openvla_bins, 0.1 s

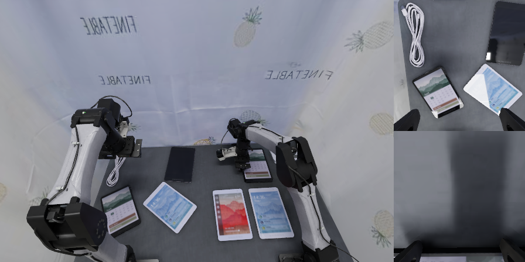R 209 155 927, 4 67 74, -2 -74 67, 91. L -259 89 689, 3 49 87, 100 -4 -1, 92. Camera 812, -3 -67 -74

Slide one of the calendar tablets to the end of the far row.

128 128 128 128 128 128 255 128 128 128 128 128 128 255
